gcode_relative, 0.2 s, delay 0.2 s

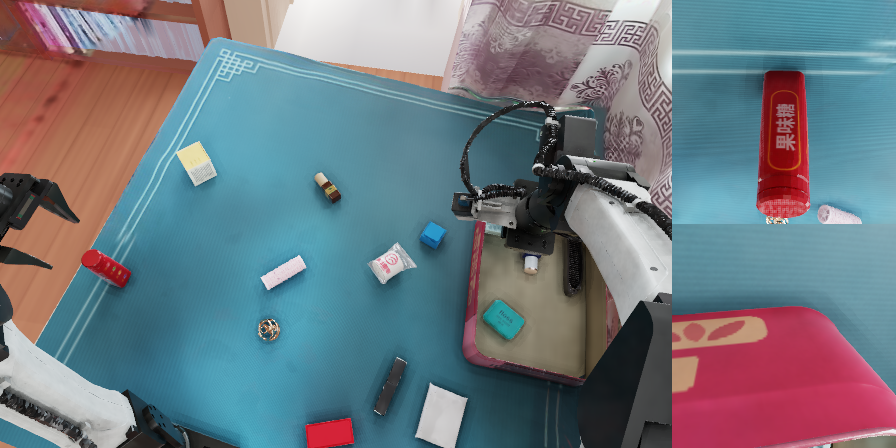R 464 -164 40, 23 3 -97, 97 9 24, 23. L 203 456 131, 2 -37 -93, 100 2 1, 67. Camera 94 18 699, 40 13 -91, 30 -95 0

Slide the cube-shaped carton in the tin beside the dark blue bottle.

T1 G91 G1 X-0.2 Y0.2 Z-1.6 A0.0 B0.3 C0.0 S20.8
T2 G91 G1 X0.0 Y0.0 Z0.0 A0.0 B0.0 C0.0 S68.1
